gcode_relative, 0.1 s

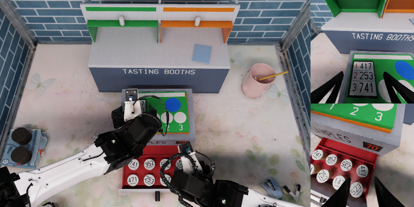R 169 -91 94, 61 23 -76, 35 -94 0, 52. L 337 66 169, 87 3 -49, 4 -100 1, 89. Camera 2 -4 867, 45 1 -89, 1 -100 -1

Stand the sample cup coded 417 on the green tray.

T1 G91 G1 X2.1 Y0.6 Z-4.3 A-0.1 B0.2 C0.7 S53.3
T2 G91 G1 X0.0 Y0.0 Z0.0 A0.0 B0.0 C0.0 S89.7
